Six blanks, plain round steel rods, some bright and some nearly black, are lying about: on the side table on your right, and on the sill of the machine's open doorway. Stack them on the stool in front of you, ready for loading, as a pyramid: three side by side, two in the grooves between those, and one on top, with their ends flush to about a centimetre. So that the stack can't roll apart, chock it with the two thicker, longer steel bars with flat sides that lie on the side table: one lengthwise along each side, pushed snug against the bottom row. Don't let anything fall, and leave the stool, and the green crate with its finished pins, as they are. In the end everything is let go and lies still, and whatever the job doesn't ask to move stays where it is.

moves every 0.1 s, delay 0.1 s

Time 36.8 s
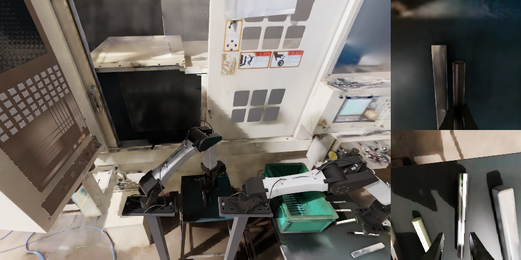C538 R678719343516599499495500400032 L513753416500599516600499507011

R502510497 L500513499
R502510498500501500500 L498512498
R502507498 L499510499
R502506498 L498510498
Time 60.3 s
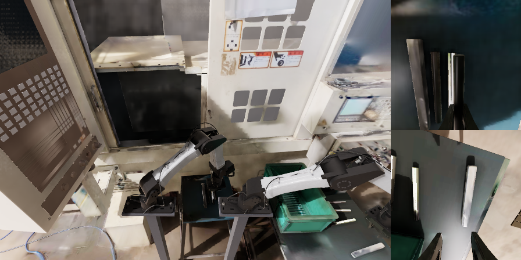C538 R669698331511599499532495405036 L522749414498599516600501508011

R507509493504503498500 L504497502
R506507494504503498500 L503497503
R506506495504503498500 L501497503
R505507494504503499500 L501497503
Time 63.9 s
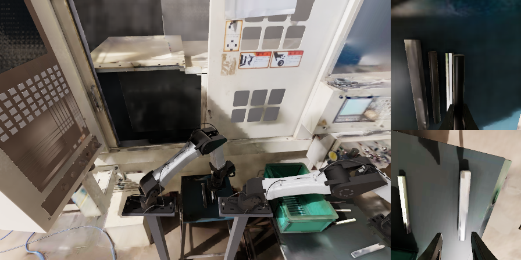C538 R672705328512599503527499404036 L522748414498599517600500507011

R500513497 L502506500
R501524495 L504512500
R501530493500501501500 L504517500
R500523494 L501519497
R502516494 L493525491498501503490
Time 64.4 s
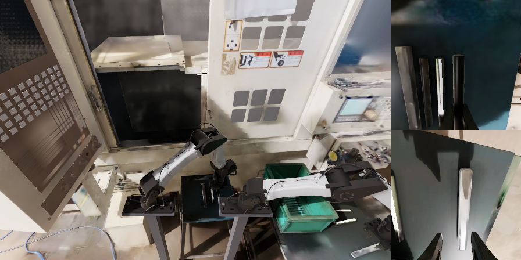C538 R671714327509600503526501403036 L527748417502598520600496507011

R506510494 L489527488497501504490
R506509495499501498500 L490526489498501504490
R503511496 L492523490498501503490
R502511496 L493521491498500503490
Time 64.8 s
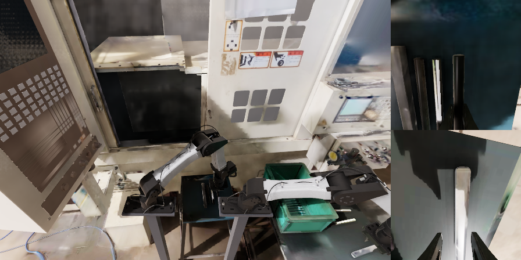C538 R672718326510599503525500403036 L526751416502598519600497507011

R502508496 L492520491498500503490
R503507496 L491521491498500503490
R503506496 L491522491498500503490
R503506496 L491522490497501504490
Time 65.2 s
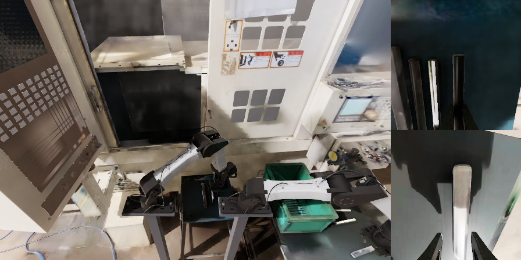C538 R671721326510599503525500403036 L527753416502598520600496506011

R502505497 L490519491497500504490
R502503497 L490517491498500503490
R502500497 L489516490497500504490
R503499497 L488517489497500504490
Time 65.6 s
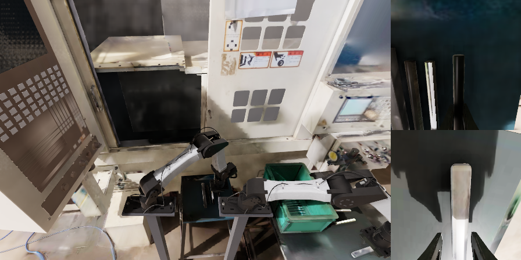C538 R671722325510599503525500403036 L528753417503598520600496506011

R502499497 L488517489497500504490
R502499498 L488517489497500504490
R502499498 L488517489497500504490
R502500498 L488517489497500504490
R502499498 L490514491498500503490
R502500498 L494507495
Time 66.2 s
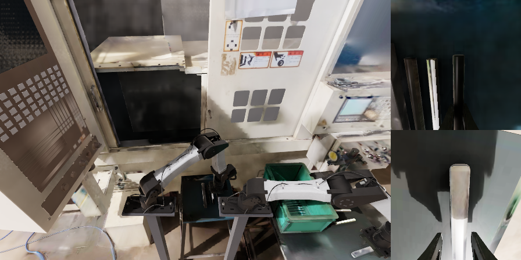C538 R671722325510599503525500403036 L526756415501598519600498506011

R502499498 L498502498
R502499498
R502500498
R502500498
R502499498
R502500498
R502499498
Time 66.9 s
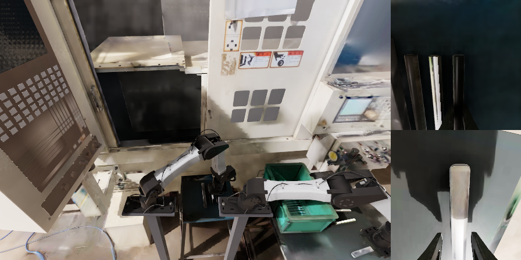C538 R671722325510599503525500403036 L525757414500598518600499506011

R502499498 L498501499
R502500498 L498501499
R502500498 L498501499
R502500498 L498501499
R502499498 L498501499
R502499498 L498501499
R501500498 L498500499
L498501499
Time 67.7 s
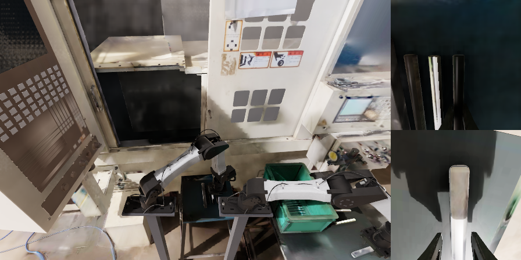C538 R672722325510599503525500403036 L525757414500598518600499506011

R501500498499500499463 L498501499499500501516
R501500499499500499463 L499500500499500501516
R500500499500500500483 L499500500500500501512
R500500499500500500483
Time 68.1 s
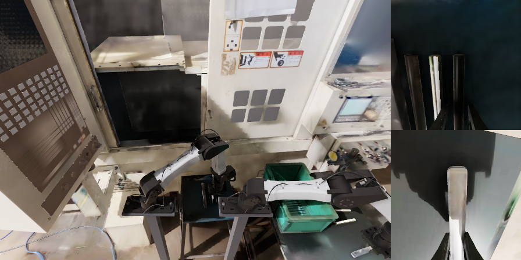C538 R672722325511599502524500403018 L525757414500598518600499506026

R500500499500500500483
hold
R503490499499500498490 L506491503500500499500
R507481499499499496490 L512481507501500497500
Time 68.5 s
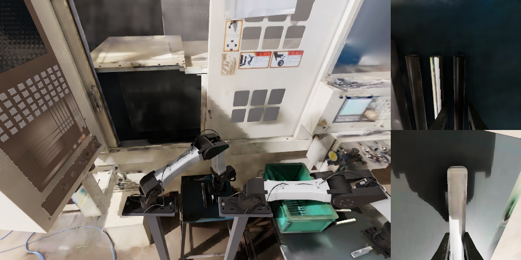C538 R672722325511599502524500403018 L525757414500598519600499506026

R500466504498497499490 L503467503500500498500
R493450510498495500490 L493453499499500500500
R486429515496490501490 L484439500498500499500
R486410517494486498490 L480434504498501497500
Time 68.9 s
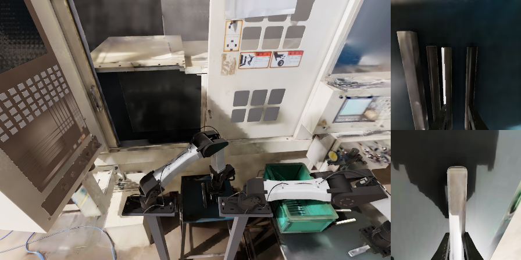C538 R667720326505600504525503403018 L520751412496599516600503506026

R501418513493487493490 L488452507499501496500
R499417516492485491490 L479458507498501497500
R483422520492483495490 L467459502496502498500
R472431522492482498490 L463459501496502498500
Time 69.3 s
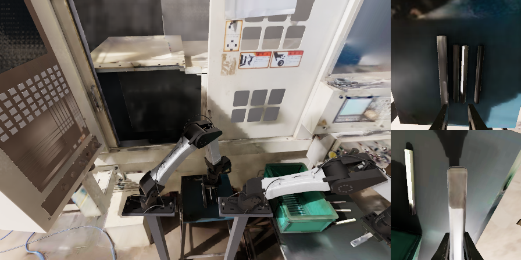C538 R662702331503600502535501406018 L512736411495599515600504507026

R474436521493483496490 L471462506498502496500
R478441519494484495490 L477467504498503496500
R484452513494488495490 L484476502498503496500
R481456514495489495490 L482477502498503496500
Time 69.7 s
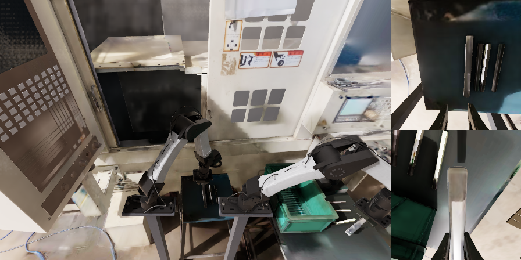C538 R653689337501600500547500412018 L500727411495599512600505507026

R475459518495488496490 L477475501497503496500
R471457521495487496490 L472472502497503496500
R471456524496487495490 L471471503498503496500
R469458525496487494490 L471472502498504496500
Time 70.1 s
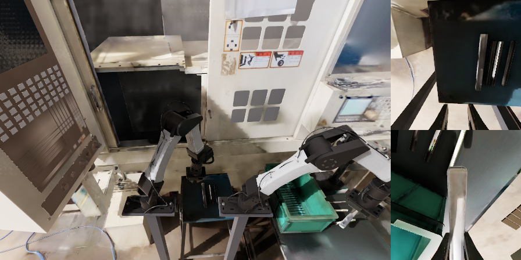C538 R643682344500600499556499417018 L490720411495599509600505507026

R466463524497488495490 L470474500498504496500
R465468525497488495490 L470475500499504496500
R464472525497488496490 L469475500499504496500
R463475525498488496490 L469475500499504496500
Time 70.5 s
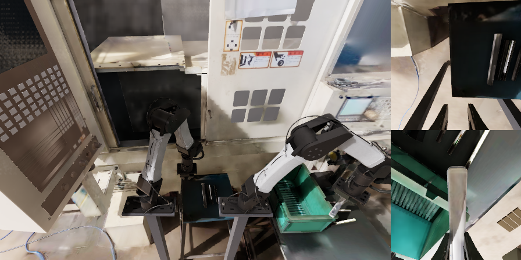C538 R632675352500600499564499423018 L478713410495600506600505507026

R464478525498488495490 L469476502499504496500
R463481525499489495490 L469477502500504496500
R462483525499489496490 L469478502500504496500
R463485525500489496490 L468479502500504496500
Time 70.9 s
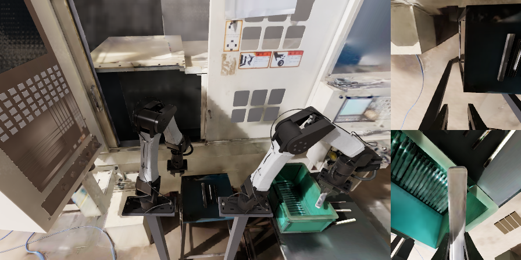C538 R620672360500600499572499431018 L466707410495600504600505508026

R463487525500490495490 L468479503500505496500
R462488525501490495490 L468480503500505496500
R462489526502490495490 L473482504501505496500
R463491527503491494490 L477484504501505496500
